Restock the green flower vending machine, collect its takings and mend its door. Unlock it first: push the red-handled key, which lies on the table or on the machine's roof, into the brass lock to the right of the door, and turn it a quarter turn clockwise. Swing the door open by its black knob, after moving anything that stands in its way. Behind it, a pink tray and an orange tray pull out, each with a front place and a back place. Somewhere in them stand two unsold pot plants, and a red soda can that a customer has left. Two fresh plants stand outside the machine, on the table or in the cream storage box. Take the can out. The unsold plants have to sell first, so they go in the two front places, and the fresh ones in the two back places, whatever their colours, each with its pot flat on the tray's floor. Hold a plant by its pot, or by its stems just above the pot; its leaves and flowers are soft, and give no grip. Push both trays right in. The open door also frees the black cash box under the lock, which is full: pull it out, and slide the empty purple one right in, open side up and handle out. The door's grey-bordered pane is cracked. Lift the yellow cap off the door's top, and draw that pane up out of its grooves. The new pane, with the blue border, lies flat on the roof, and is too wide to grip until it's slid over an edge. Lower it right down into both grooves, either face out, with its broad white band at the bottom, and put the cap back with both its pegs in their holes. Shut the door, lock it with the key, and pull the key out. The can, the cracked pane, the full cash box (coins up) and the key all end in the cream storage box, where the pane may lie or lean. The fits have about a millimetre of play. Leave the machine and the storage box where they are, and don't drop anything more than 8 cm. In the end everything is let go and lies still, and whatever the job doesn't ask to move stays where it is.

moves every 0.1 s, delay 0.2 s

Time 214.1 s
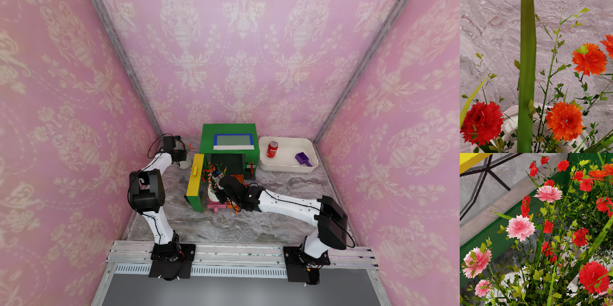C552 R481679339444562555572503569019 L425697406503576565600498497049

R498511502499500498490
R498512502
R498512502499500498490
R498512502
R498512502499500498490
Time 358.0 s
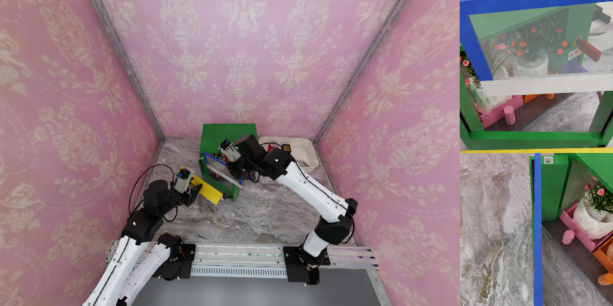C552 R495642344446572543564502577004 L466650332556536575581498441049

R487474510508500509497
R486472510508500510497
R486473510508500510497
R485475511508500510497
R485476511507500510497
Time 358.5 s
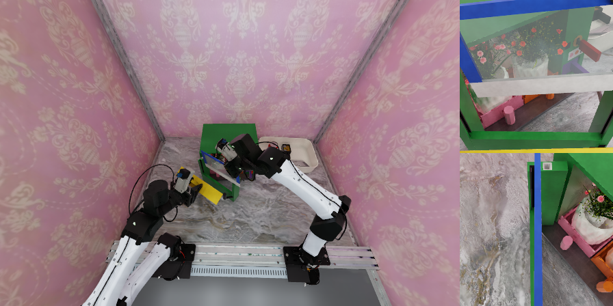C552 R493644346447572544564501577004 L466650332556536575581498441049

R487476510507500510497
R488476509507500510497
R490476507507500509497
R491476507506500509497
R491476507506500509497
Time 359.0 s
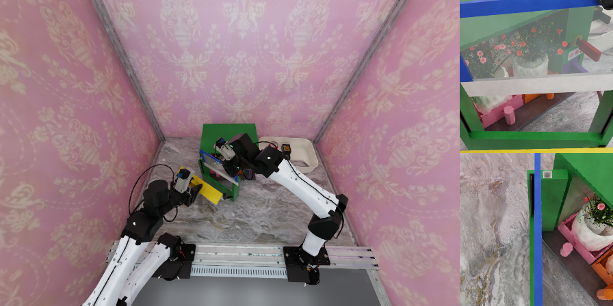C552 R491644348446571545564500577004 L466650332556536575581498441049

R491476507506500509497
R492476506506500509497
R493477505506500508497
R495481504505500507497
R498485502503500505497
R500490500502500503497
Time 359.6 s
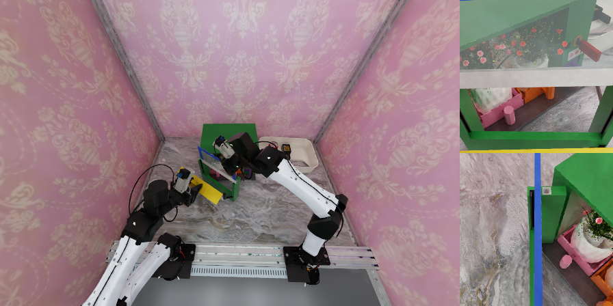C552 R489641349443567547564500577004 L466650332556536575581498441049

R502493499
R502496499
R503496498
R503496498
R503497498
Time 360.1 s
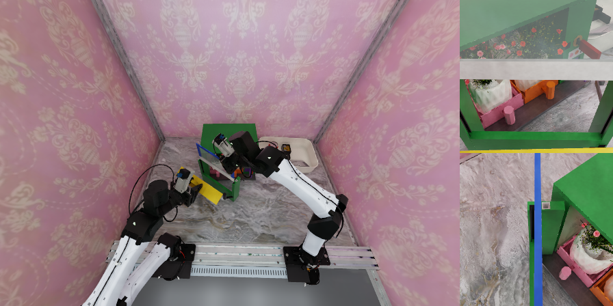C552 R488639350441565549564500577004 L466650332556536575581498441049

R503497498
R502497498
R501499499
R500502500
R500504500
R500504500
R500504500
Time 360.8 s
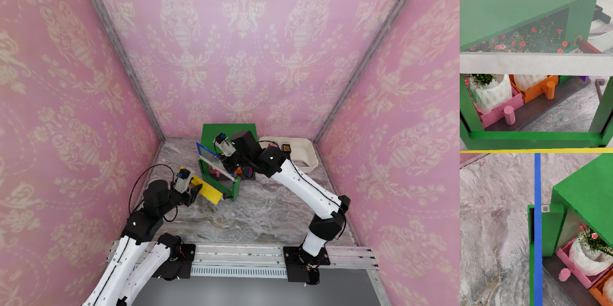C552 R489637349440564549564500577004 L466650332556536575581498441049

R500504500
R500504500
R500507500499499500497
R501510500500499501497
R501509500
R500505499501499503497
R498499500502498506497
R499497500502498506497
R498495500501498505497
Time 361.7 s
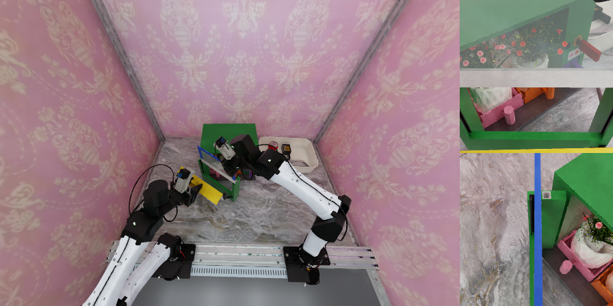C552 R489642349441565548564500577004 L466650332556536575581498441049

R498496502501499503497
R498497502
R499498502
R499498501
hold
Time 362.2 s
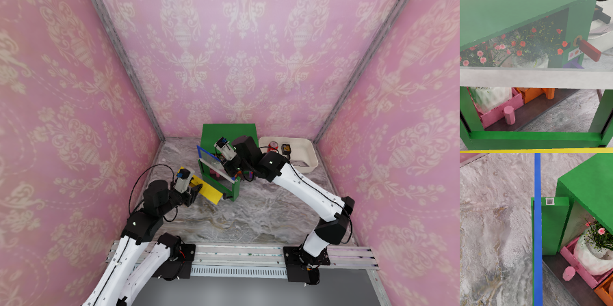C552 R489641349439562549563501578004 L466650332556536575581498441049

hold
hold
hold
hold
R501499501
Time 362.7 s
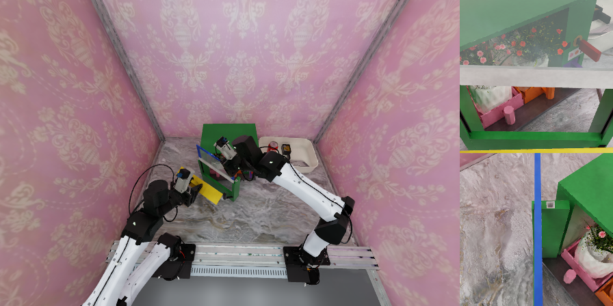C552 R489641349438562548563502578004 L466650332556536575581498441049

R503498501
R503498501
R502498501
R501498499
R500498499
R501498499
R501498499
R500498499
R501498499
R501498499
R501498499
R501498499
R501498499
R501498499
